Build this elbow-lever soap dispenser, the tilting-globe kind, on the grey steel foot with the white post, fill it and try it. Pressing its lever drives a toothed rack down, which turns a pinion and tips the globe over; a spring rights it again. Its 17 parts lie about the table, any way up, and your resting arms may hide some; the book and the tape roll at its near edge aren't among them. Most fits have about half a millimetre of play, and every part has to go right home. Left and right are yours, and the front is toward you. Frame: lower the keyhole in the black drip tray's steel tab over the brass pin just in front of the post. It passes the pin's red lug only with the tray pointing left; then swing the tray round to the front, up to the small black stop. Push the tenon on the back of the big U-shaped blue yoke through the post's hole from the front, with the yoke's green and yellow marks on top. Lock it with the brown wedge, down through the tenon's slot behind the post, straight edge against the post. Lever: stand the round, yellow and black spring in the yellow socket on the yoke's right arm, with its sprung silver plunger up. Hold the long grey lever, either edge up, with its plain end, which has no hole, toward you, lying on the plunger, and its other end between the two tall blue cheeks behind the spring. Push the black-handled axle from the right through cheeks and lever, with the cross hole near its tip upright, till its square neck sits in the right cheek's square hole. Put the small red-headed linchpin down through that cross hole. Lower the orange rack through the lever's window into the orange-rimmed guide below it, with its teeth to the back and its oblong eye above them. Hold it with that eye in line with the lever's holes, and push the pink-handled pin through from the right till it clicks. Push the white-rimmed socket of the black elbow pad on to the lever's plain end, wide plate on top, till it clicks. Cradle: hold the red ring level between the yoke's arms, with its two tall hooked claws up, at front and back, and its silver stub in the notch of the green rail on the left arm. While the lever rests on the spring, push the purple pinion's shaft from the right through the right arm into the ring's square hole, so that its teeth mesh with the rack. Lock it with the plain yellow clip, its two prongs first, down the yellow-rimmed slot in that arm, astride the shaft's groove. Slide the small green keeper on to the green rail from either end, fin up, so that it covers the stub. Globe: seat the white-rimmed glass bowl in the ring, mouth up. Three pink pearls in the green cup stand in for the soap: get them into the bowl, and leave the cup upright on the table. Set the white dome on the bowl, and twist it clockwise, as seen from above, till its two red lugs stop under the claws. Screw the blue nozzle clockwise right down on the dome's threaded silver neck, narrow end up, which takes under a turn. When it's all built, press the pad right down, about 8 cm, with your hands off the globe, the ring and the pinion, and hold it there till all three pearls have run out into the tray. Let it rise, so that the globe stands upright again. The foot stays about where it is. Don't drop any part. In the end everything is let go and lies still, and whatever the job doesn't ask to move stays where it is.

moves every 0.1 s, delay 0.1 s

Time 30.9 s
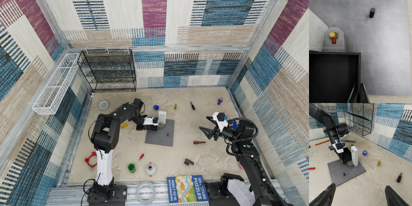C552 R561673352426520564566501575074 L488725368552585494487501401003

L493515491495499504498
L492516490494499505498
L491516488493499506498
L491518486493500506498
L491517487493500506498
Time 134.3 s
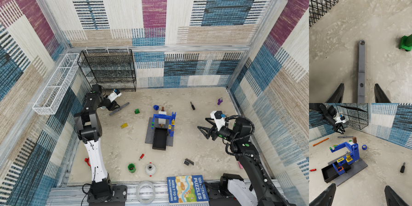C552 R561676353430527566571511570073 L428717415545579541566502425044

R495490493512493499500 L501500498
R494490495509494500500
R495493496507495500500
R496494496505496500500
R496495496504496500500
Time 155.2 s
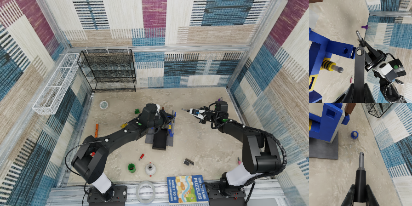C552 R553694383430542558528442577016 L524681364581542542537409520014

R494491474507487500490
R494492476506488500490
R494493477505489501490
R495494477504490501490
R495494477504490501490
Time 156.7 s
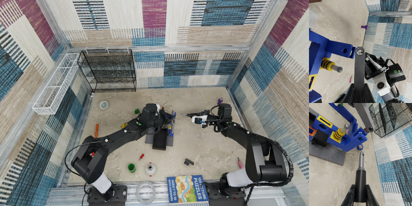C552 R551689373419535548511430570016 L524680364581541542536409520014

R499500496
hold
hold
hold
hold
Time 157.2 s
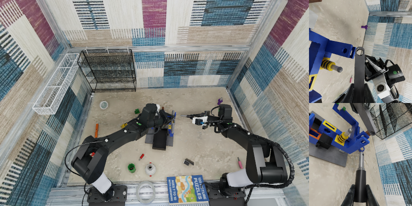C552 R550689372419534547511430571016 L524680364581542542537409520014

L502502498500501500490
L504503496501502500490
L504502496
L503501498
L502498501
L501498502
L501498502
L501498502
L501498502
L501498501
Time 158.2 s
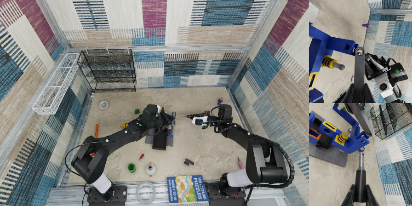C552 R550689372419534547511430571016 L525681362581542540537409520014

hold
hold
hold
hold
hold
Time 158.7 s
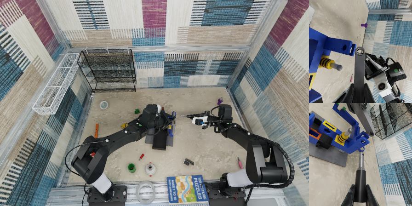C552 R550689372419534547511430571016 L525681362582541541537409518014

hold
L500504500
L500507500498500501490
L499510499
L499510500
L499512499497499502490
L500513500497499502490
L500513500497499502490
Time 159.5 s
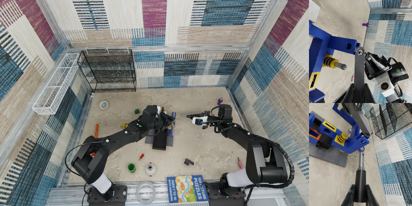C552 R550689372419534547511430571016 L525682362582542540537409519014

L500514500496499502490
L499517500496499503490
L499520500495499503490
L499523499494499504490
L499524499494499504490
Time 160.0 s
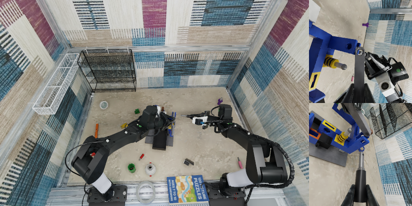C552 R550689372419534547511430571016 L525683362582541540537409519014

L501525497494500504490
L502525494493501504490
L504526492492502504490
L503526492492502504490
L504526490492502505490
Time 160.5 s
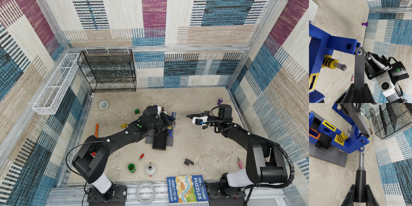C552 R550689372419534547511430571016 L526683361582541540536409518014

L505526489492503504490
L507527487491504504490
L507527487491504504490
L506530487490502501490
L505532488489501498490
L505532488489501499490
L504533489487500498490
L503536490486499496490
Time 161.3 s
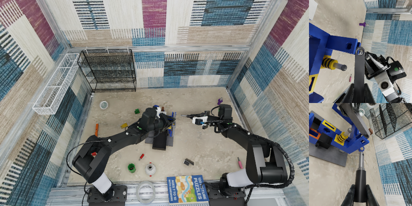C552 R550689372419534547511430571016 L526683361584536541531407517014

L503536490486500498490
L502538490485500497490
L501540491484499497490
L501540490485500499490
L501536492486500500490
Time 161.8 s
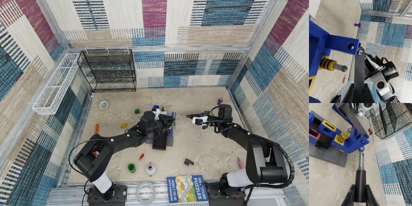C552 R550689372419534547511430571016 L526684362586527544520404519014

L501533493486500500490
L501530495488500500490
L500526496489500499490
L500525496490500500490
L500522498491500499490
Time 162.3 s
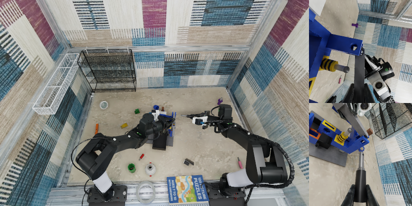C552 R550689372419534547511430571016 L526684362586522545514403521014

L501518499493500498490
L500515501494499497490
L501511502495499496490
L501508503496499496490
L502503503498499496490
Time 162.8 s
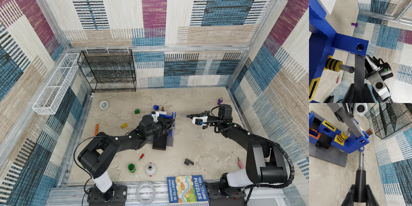C552 R550689372419534547511430571016 L526686361587519545509403524014

L502501503500499497490
L502501503
L502501504
L501501504
L501502504
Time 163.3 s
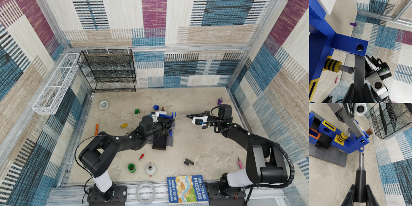C552 R550689372419534547511430571016 L526686362587518546507403523014

L501502504
L502502503
L502502503
L501501502
L501501502
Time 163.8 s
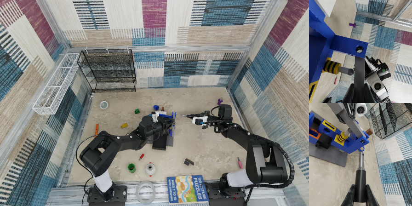C552 R550689372419534547511430571016 L526686362587516546506403523014

hold
hold
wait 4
L501500502
hold
hold
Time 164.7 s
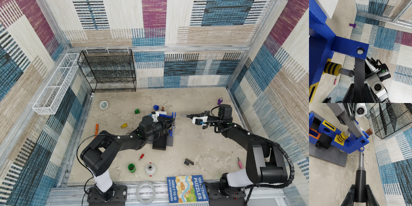C552 R550689372419534547511430571016 L526686363587517547506403524014

hold
hold
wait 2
R509491499
R517482499
R509487499
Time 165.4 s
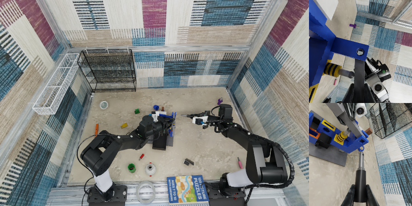C552 R552688373419535548512430571016 L526686363587517547506403524014

R495497496
R483510492497496501490
R482514493497496501490
R488515495497498501490
R492516497496500501490
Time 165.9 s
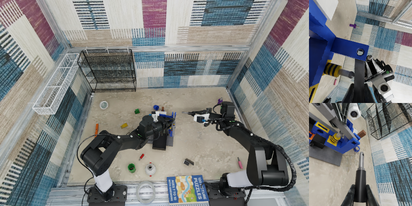C552 R551684373419533548511427568016 L526686363587517547506403524014

R492517498496500500490
R490519498495500500490
R490520498495500500490
R491520498495501500490
R494518498496501500490
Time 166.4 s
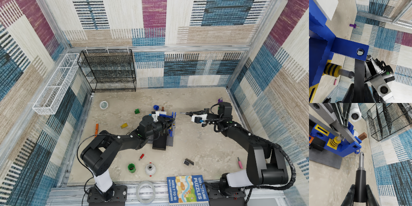C552 R548685373419532548511428568016 L526686363587517547506403524014

R496516498496500500490
R498515498496500500490
R498515497496500500490
R498515497496500500490
R498515497496500500490
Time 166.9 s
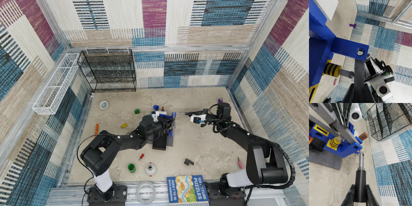C552 R548686374419532549512428568016 L526686363587517547506403524014

R498513497496500500490
R498508498
R499503499
hold
hold
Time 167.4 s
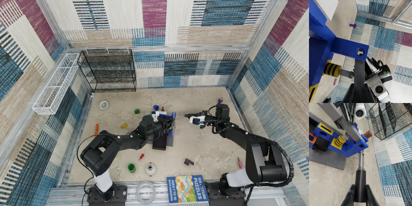C552 R547689373419534548512430570016 L526686363587517547506403524014

hold
R497501500
R494500500
R494500500
R494500501
R494501502
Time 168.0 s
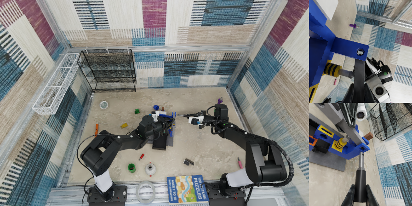C552 R545689373419534547512430570016 L526686363587517547506403524014

R494501502
R496500502
R499499502
R501499502
R501499501
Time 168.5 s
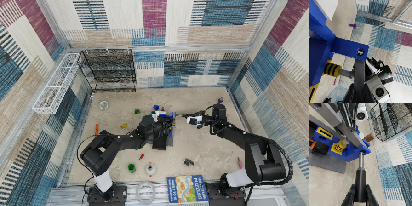C552 R544690373419534547512430571016 L526686363587517547506403524014

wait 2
R501499501501500501490
R503498502
R502499502
R502499501
hold
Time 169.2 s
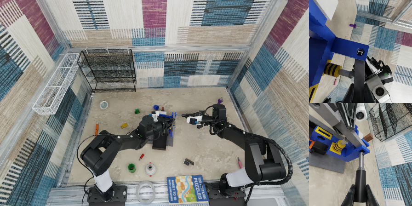C552 R544690373419534548512430570016 L526686363587517547506403524014

R501498500
R501498500
R501498500
R501498500
hold
R500498499
R499498499
hold
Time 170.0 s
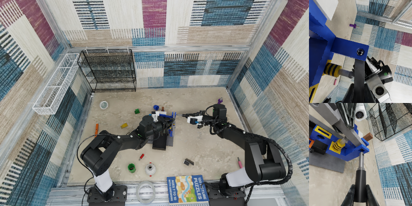C552 R544690374419533548512430570016 L526686363587517547506403524014

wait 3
R498499500
R496499500
R494499500
R494499501
R491499501
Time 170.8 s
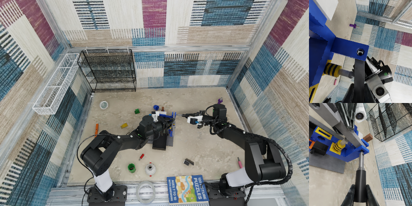C552 R543689373418533547512430570016 L526686363587517547506403524014

R491500502
R490500503
R489500503
R488500503
R488499503
